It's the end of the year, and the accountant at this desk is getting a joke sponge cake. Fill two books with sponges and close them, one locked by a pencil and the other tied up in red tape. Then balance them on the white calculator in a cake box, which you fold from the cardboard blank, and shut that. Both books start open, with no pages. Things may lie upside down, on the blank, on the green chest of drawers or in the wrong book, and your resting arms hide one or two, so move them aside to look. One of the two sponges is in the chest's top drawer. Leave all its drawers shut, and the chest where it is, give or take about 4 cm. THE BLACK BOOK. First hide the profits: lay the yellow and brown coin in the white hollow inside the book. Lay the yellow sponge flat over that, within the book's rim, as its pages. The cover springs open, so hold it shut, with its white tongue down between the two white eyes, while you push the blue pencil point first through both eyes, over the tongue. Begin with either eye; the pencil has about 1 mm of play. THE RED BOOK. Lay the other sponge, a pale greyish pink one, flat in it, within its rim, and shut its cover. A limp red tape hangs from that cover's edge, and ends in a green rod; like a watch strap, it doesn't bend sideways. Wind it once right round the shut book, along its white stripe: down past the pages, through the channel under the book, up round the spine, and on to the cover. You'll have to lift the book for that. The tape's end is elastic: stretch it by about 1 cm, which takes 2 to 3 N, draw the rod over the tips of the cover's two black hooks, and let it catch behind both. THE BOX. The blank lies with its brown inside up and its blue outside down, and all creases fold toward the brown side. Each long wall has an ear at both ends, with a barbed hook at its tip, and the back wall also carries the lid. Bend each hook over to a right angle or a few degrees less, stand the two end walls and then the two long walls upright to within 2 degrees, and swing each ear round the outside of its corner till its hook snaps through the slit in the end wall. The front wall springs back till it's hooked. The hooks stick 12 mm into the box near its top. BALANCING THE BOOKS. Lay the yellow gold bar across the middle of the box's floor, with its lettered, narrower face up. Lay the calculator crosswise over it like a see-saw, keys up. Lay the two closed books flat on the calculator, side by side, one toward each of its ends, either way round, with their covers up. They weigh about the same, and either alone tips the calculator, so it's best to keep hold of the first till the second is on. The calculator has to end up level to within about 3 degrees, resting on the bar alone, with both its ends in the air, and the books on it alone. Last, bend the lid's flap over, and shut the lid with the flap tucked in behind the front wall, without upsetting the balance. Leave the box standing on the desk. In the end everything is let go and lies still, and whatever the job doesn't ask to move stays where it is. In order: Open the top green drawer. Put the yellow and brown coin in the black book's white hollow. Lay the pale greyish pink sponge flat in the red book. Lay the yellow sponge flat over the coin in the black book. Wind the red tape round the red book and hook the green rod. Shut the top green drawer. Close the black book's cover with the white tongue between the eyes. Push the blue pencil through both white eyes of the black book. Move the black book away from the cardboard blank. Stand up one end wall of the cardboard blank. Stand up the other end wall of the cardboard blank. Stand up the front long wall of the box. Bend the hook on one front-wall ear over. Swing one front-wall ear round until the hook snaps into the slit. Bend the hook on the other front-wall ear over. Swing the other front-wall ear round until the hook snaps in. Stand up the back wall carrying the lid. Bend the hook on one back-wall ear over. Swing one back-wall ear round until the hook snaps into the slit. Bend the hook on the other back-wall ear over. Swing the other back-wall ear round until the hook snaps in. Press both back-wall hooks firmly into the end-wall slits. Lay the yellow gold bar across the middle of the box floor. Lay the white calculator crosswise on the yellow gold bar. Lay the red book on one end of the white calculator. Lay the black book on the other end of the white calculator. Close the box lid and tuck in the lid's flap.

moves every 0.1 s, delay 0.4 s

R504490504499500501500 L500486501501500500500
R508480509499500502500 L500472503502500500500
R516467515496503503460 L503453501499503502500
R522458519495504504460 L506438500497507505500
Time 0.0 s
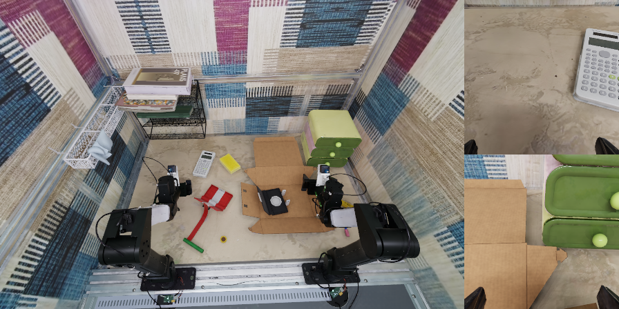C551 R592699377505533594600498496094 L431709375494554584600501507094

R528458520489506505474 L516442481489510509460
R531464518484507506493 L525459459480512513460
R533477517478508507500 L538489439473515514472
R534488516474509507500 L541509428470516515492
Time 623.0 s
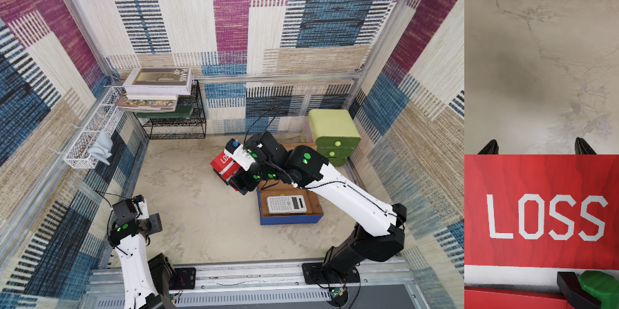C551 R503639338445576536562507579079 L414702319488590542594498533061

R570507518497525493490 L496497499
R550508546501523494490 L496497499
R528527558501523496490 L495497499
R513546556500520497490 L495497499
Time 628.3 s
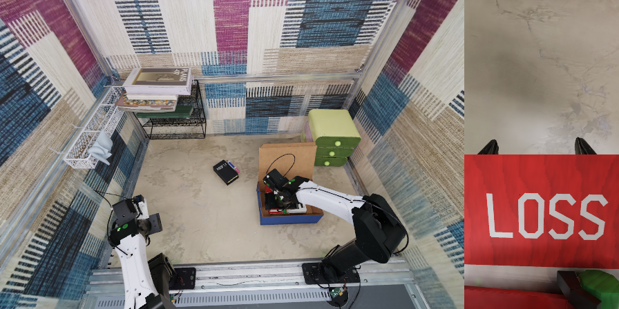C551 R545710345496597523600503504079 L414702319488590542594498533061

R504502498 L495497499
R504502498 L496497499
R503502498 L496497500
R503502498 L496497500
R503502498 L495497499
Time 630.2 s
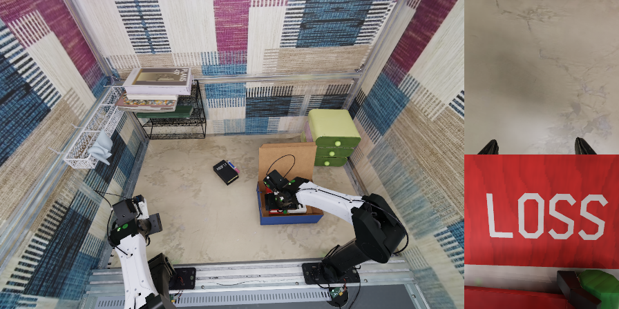C551 R545711344498597523600502503079 L414702319488590542594498533061

R500510500 L496497500
R500510500 L496497499
R499506501 L495497499
R498503502 L495497499
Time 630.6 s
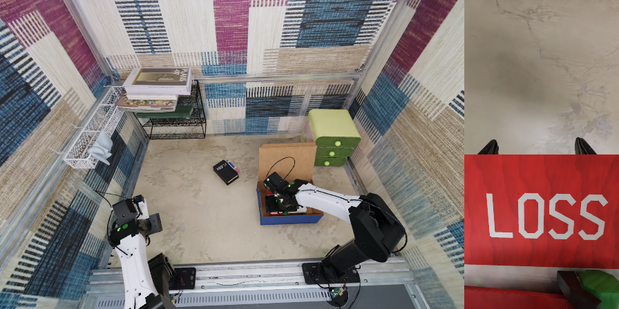C551 R546713344498597522600501503079 L414702319488590542594498533061

R499503502 L496497500
R499503502 L496497500
R499503502 L496497500
R499503502 L495497499
R499503502 L495497499
R498503502 L496497499
R498503501 L496497500
R498503501 L496497500
R498502500 L495497499
R498503500 L495497499
R498502500 L496497500
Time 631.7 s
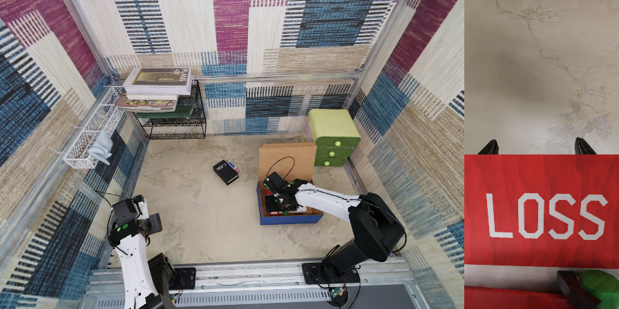C551 R546713344498597522600501504079 L414702319488590542594498533061

R498503500 L496497500
R498503500 L496497499
R499502500500500501515 L496497499
R499502500500501501515 L496497499
R499503500500500501514 L495497499
R500503498 L495497499
R501503498 L496497499
R501503498 L496497500
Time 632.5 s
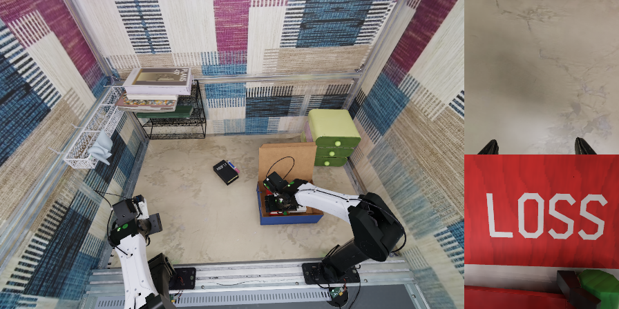C551 R546713344498597523600501504086 L414702319488590542594498533061

R501485499500501500500 L496497500
R500467499500501501500 L496497499
R500453499 L495497499
R502446497 L496497499
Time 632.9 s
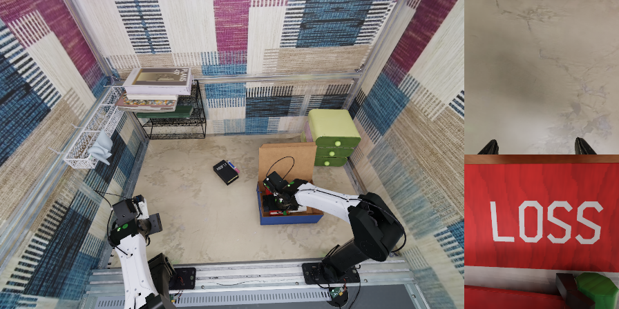C551 R545713345497597523600502505093 L414702319488590542594498533061

R506447492 L496497499
R509451487 L496497500
R509468486496501498500 L495497499
R509483487497501498500 L495497499
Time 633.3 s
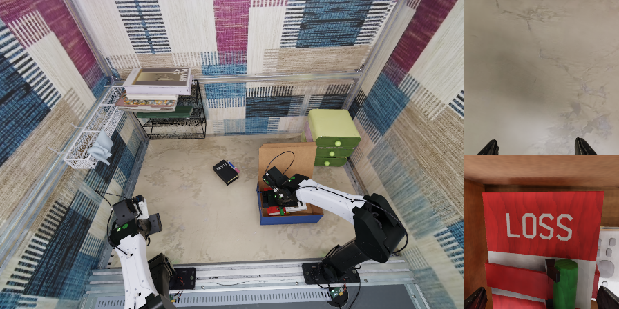C551 R544705347496597525600503504093 L414702319488590542594498533061

R508497487496501498500 L496497499
R507502490497501498500 L496497500
R505503492 L496497500
R504503493 L495497499
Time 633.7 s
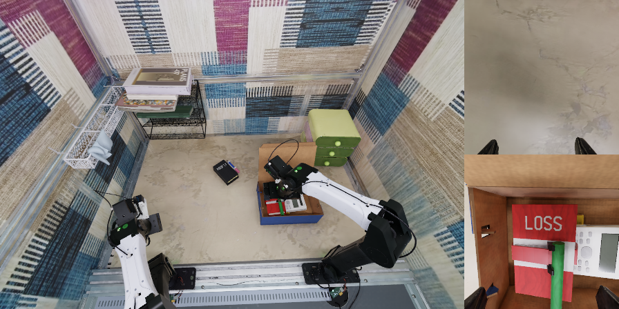C551 R543692348495596526600504504093 L414702319488590542594498533061

R504503493 L496497499
R504502493 L496497499
R504502493 L496497500
R504502493 L495497499
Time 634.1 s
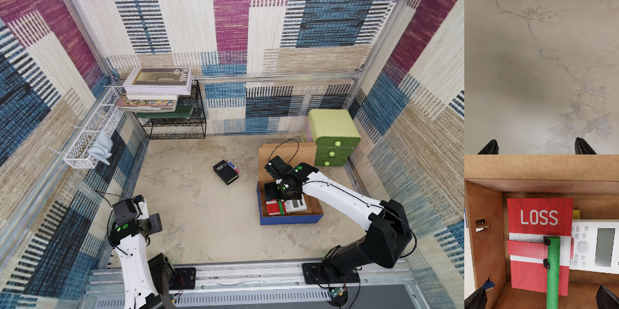C551 R544692346497597524600502504093 L414702319488590542594498533061

R504502493 L495497499
R504502493 L496497499
R504502493 L496497500
R503501494 L496497500
R502498496 L495497499
R501497498 L495497499
R501497498 L496497499
R501497498 L496497500
R501497498 L496497500
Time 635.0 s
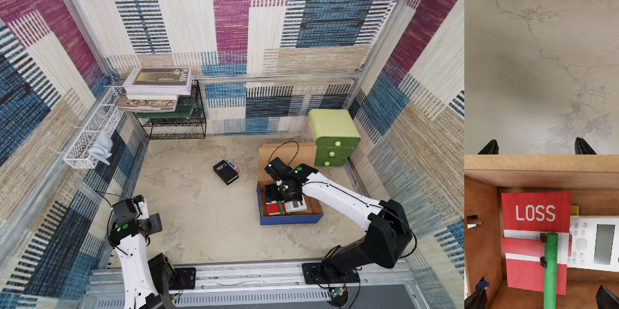C551 R545693345498597523600501504093 L414702319488590542594498533061

R501497498 L496497499
R500497498 L495497499
R500498498 L495497499
L496497499
L496497500
L496497500
R493495499499500499487 L495497499
R486490499499500498487 L495497499
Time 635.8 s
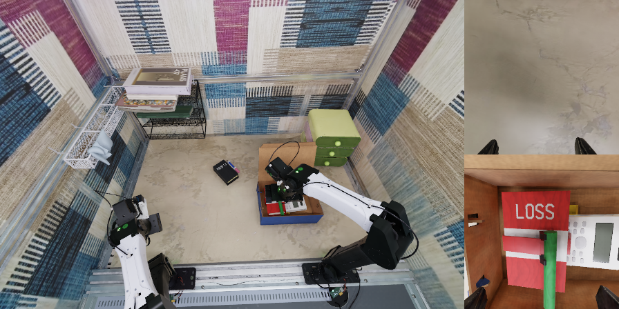C551 R545692345498597523600502504093 L414702319488590542594498533061

R470485505500497498493 L496497499
R457484511502494498500 L496497500
R441492519503485499460 L496497500
R432498523504477500460 L495497499
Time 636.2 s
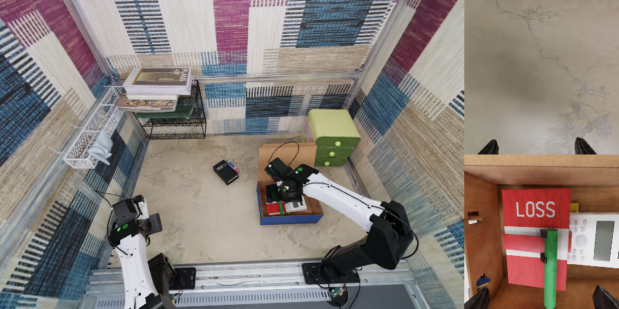C551 R545692344498597523600501504084 L414702319488590542594498533061

R426502527504472501473 L495497499
R423503529504469502493 L496497500
R428506539505470503500 L496497500
R435510548505471504500 L496497500
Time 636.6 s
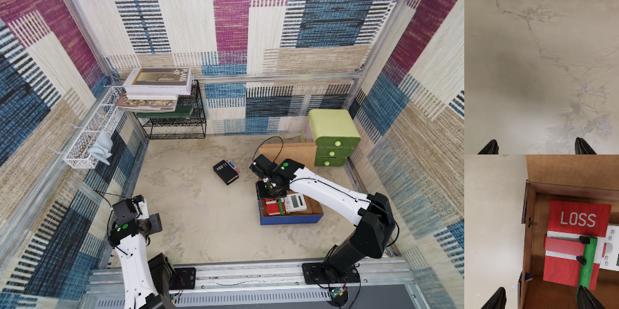C551 R529687347495597525599501514051 L414702319488590542594498533061

R455518560505476503500 L496497499
R470523569504480503500 L495497499
R487527576504485503500 L495497499
R494528578504487503500 L496497499
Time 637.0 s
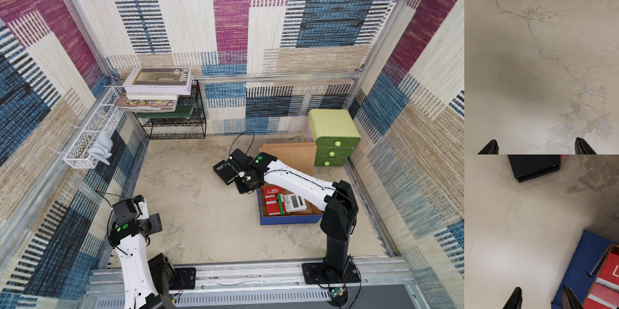C551 R507687356487596526591501540035 L414702319488590542594498533061

R498528563502488502500 L496497500
R499527550500489501500 L496497500
R499523532499490500500 L495497499
R496519520498491501500 L495497499
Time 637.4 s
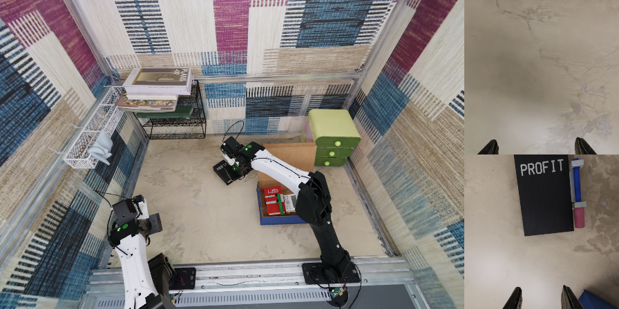C551 R499694377481594528584501554035 L414702319488590542594498533061

R496515509498493500500 L496497499
R497512505498495501500 L496497500
R498505504500497501500 L496497500
R498499505502499502500 L496497499
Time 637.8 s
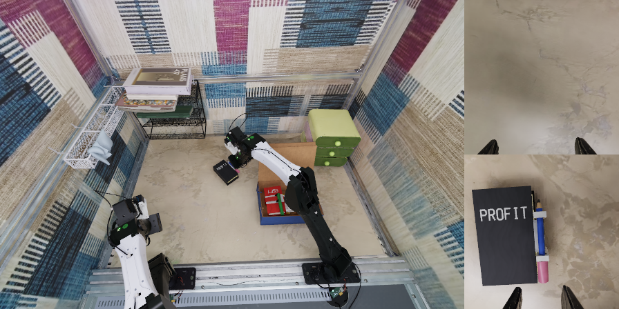C551 R501699394479593529581500558035 L414702319488590542594498533061

R498500505 L496497499
R498499505 L495497499
R497495506502499503500 L496497499
R496493507503499503500 L496497499
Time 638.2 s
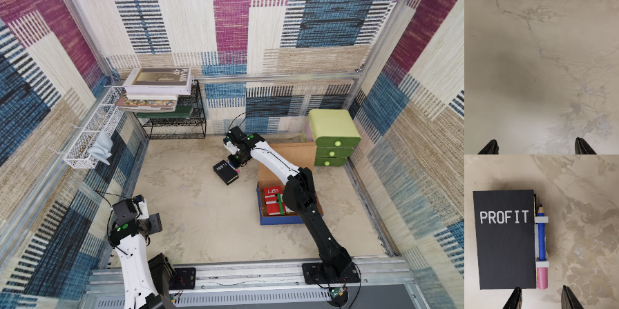C551 R500700395478593529579500561035 L414702319488590542594498533061

R496493507503499503500 L496497500
R496493507502499503500 L496497499
R496493507502499503500 L495497499
R496493507502499503500 L495497499
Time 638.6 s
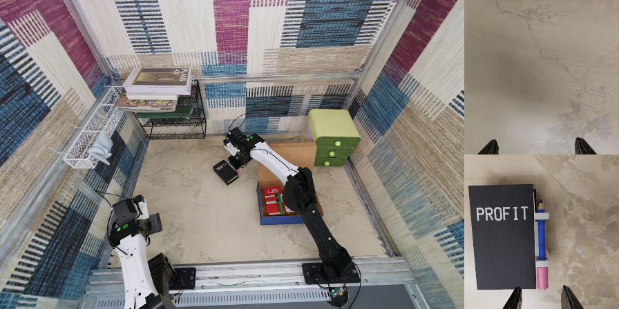C551 R500702394479594527579500561035 L414702319488590542594498533061

R497498506502499502500 L496497499
R498501504 L496497500
R498501504 L496497500
R498501504 L496497499
R498499505 L495497499
R498499505 L495497499
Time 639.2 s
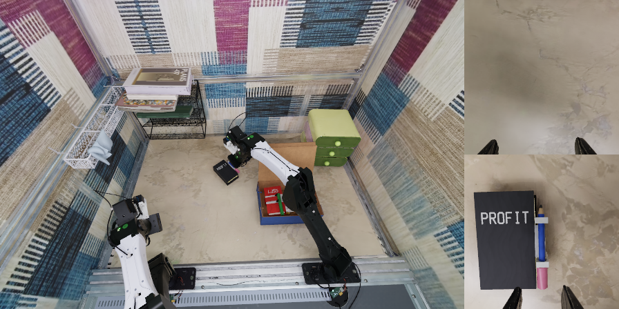C551 R500700395478593529579500561035 L414702319488590542594498533061

R498499505 L496497499
R497499505 L496497500
R497498506502499502500 L496497500
R497498506502499502500 L496497499
R496512506500498501500 L496497499
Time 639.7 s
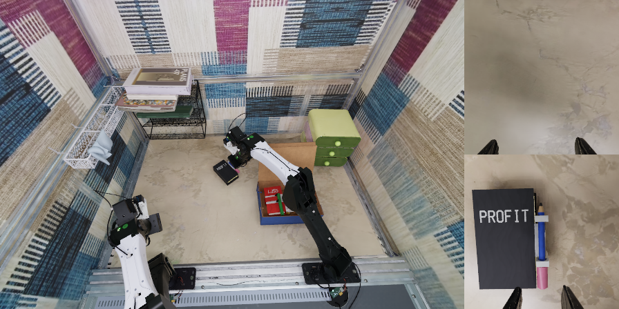C551 R500700395478593528579500561035 L414702319488590542594498533061

R496523506499498500500 L495497499
R495528506498497500500 L495497499
R495535506497497499500 L496497499
R495539505496496499500 L496497500
R495534505497497499500 L496497500
R495529506498497500500 L496497499
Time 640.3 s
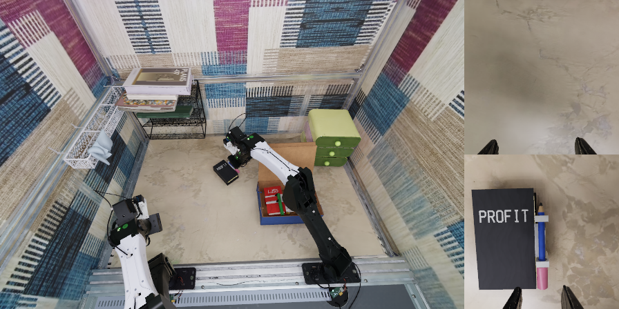C551 R500701395478593528579500561035 L414702319488590542594498533061

R494524507499497501500 L496497499
R494523507499497501500 L495497499
R494521506499497501500 L495497499
R495518506499497501500 L496497499
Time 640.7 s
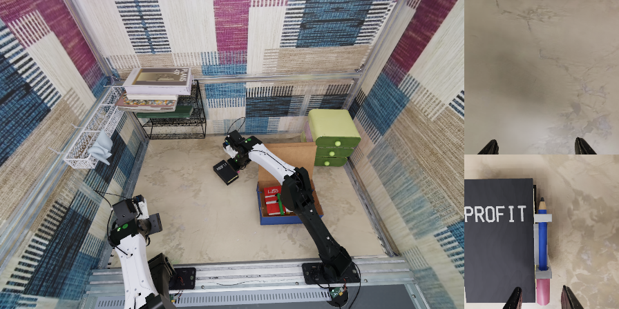C551 R500708395480595525579500562035 L414702319488590542594498533061

R496506506500498502500 L496497500
R497496506502499503500 L496497500
R498497505 L496497499
R498499505 L496497499
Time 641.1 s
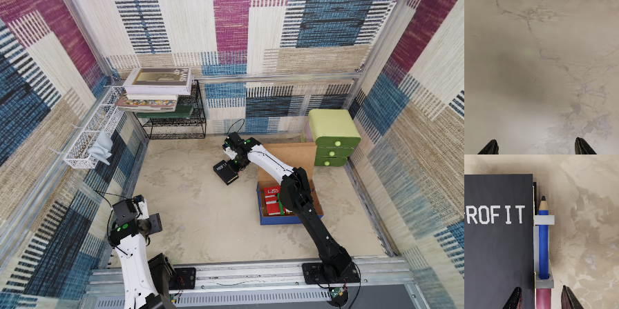C551 R500711395481595524578500562035 L414702319488590542594498533061

R498497505 L495497499
R497494506502499503500 L495497499
R497494506502499503500 L496497499
R497494506502499503500 L496497500
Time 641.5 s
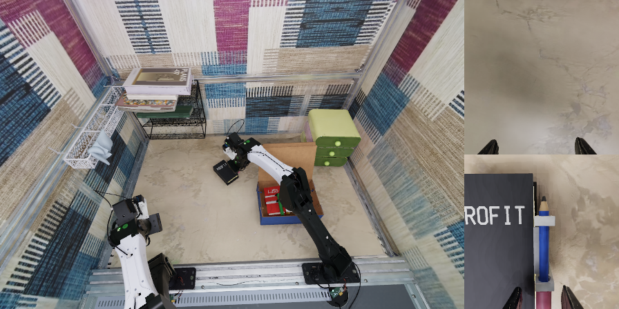C551 R500711395481595524578499562035 L414702319488590542594498533061

R497494506502499503500 L496497500
R497494506502499503500 L496497499
R497494506502499503500 L495497499
R497494505502499503500 L496497499
R497495504 L496497499
R497495503 L496497500
R498496502 L496497499
R498496502 L496497499
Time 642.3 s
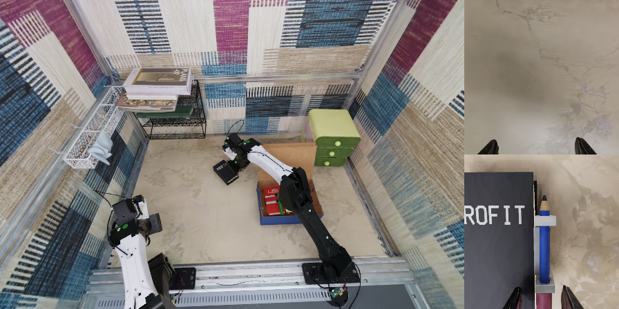C551 R499712395481595524578500562035 L414702319488590542594498533061

R498496502 L496497499
R499496501 L495497499
R499496502 L495497499
R499496502 L496497500
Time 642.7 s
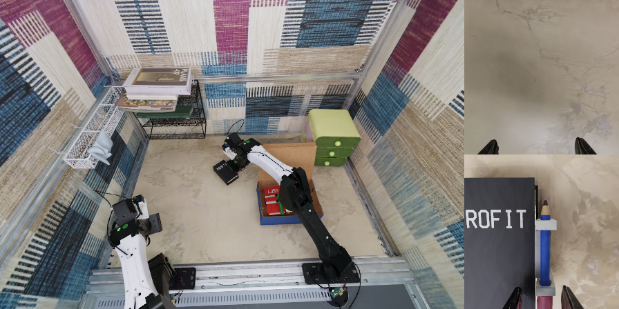C551 R499711396480595525578500563035 L414702319487590542594498533061

R499496501 L497497500
R498496501 L497497500
R498496501 L496497500
R499496502 L496497500
R499496502 L496497500
R499499503 L497497500
R499502504 L497497500
R499503505 L497497500
R498503504 L497497500
R499503503 L497497500
R499504502 L498497500
R499504502 L498497501
R499504502 L498497501
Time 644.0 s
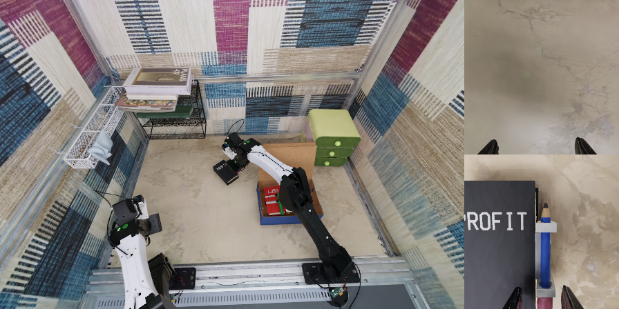C551 R499711396480594526578500563035 L414702319487590542594498533061

R499504501 L497497500
R500504501 L497497500
R500504501 L498497500
R500504501 L498497501
R500504501 L498497501
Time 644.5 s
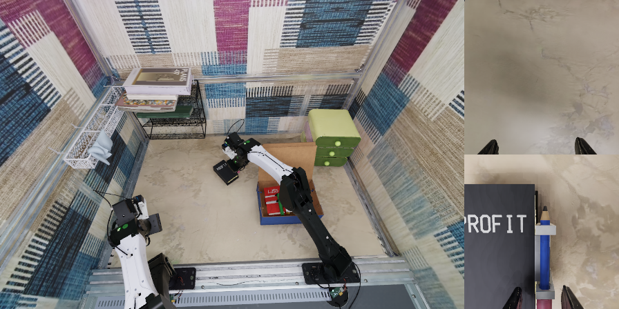C551 R498711396479594526578500563035 L414702319487590542594499533061

R500504501 L498497500
R500504501 L498497500
R499504501 L497497500
R499504500 L497498500
R499504500 L498498500
R499504500 L498498501
R500507500 L498498501
R500510500 L498498500
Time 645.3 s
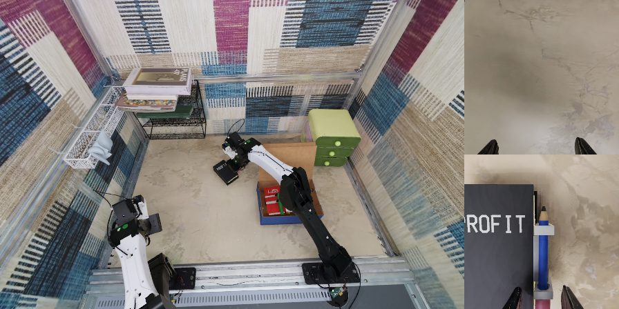C551 R498711397478594526578500563035 L414702319487590542594499533061

R501513499 L498498500
R502514498 L497498500
R502510498 L497498500
R501505499 L498498500
R502506498 L498498501
R502506498 L498498501
R502506497 L498498500
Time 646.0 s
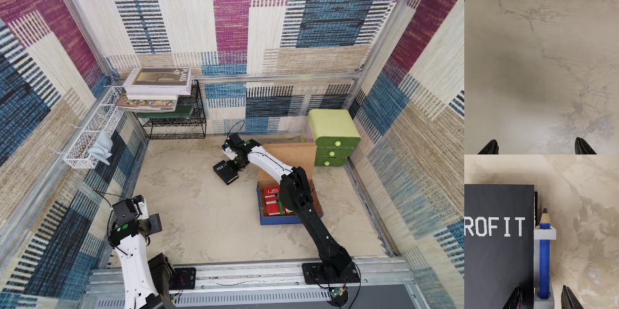C551 R498713397478594526577501563035 L414702319487590542594499533061

R502506497 L498498500
R502506497 L498498500
R503505497 L498498500
R503506497 L498498500
R503506497 L498498500
R503506497 L498499500
R503506497 L499499501
R503506497
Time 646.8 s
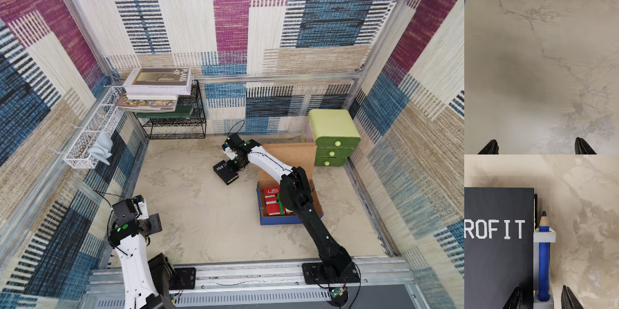C551 R498713397477594527577501563035 L414702319486590542594499533061

R503505497
R503505497
R503505497
R503505497
R503505497
R503505497
R503505497
R504505495
R506505493
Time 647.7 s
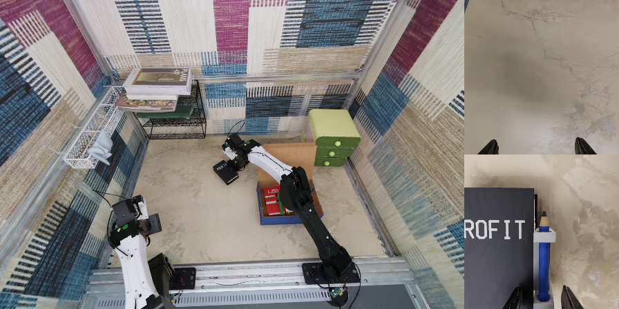C551 R498713397477594527577501563035 L413701319485590542594500534061

R506505493498500498500
R505504494497500498500
R505504494497500497500
R505504494497500497500
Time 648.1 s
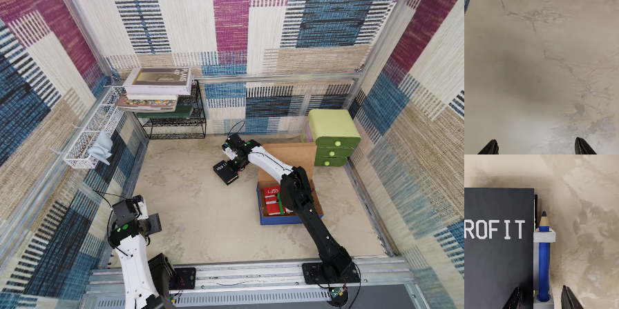C551 R498713397477593527577501563035 L413701319485589542594500534061

R505504494497500497500
R505504494497500497500
R505504494497500497500
R505505494497500497500
R505504494497500497500
R505505494496500497500
R505505493496500497500
R504504494497500498500
R504504495497500498500
R505504494497500497500
R506504493497500497500
R507502492497500497500
R506502492497500497500
R506502492496500497500
R506502493497500497500
R505502493497500498500
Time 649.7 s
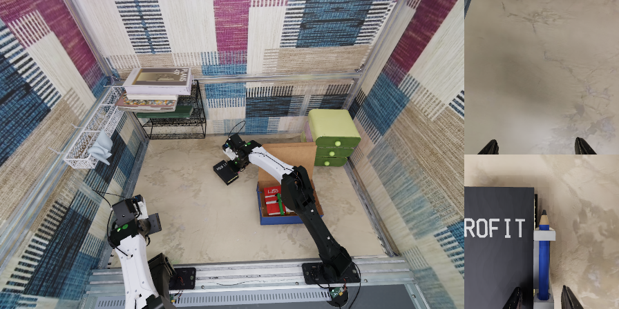C551 R498713397476593528577501563035 L413701319485589543594500534061

R505502493497500497500
R506502493497500497500
R506502493497500497500
R506502493497500497500
R505502493497500497500
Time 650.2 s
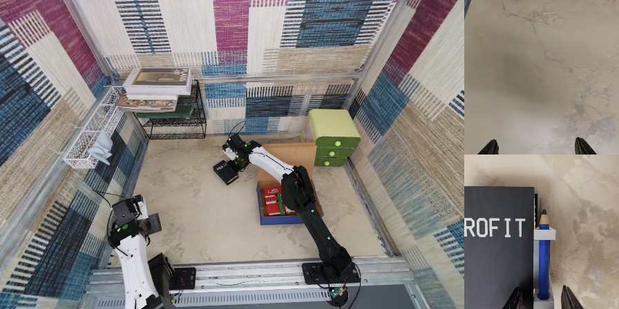C551 R498713397476593528577501563035 L413701319485589543594500534061

R505502493497500497500
R505502493497500497500
R506502494497500498500
R506502493497500497500
R505499493497500497500
R505497493497500498500
R506497494497500498500
R505497495497500498500
R504497495497500498500
R504497495498500498500
R502497498
R501497499
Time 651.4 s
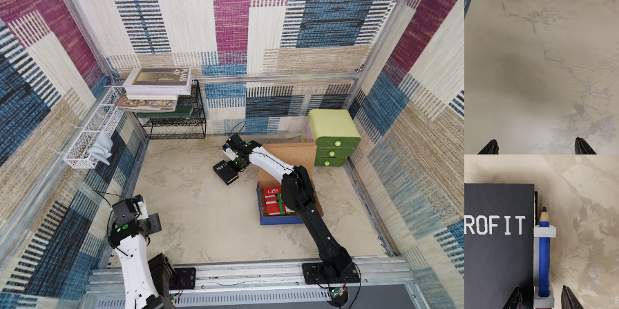C551 R498713397476593527577501563035 L413701319485589543594500534061

R501497499
R501497499
R501497499
R501497499
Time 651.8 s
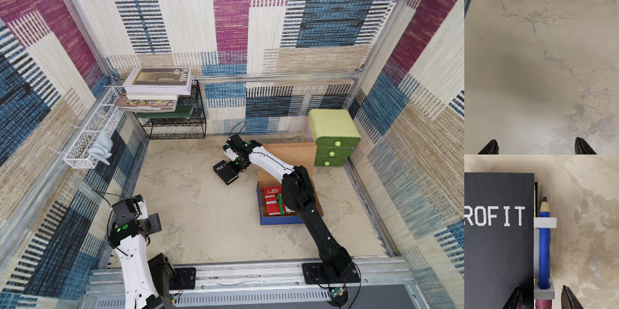C551 R499713395478594525577501563035 L413701319485589543594500534061

R501497499
R501497499
R501497499
R501497499
R501497499
R499497501500500500492
R499496503500500500492
R499496504500500500495
R497498505
R497503505
R497508504
R497508504
R496508505
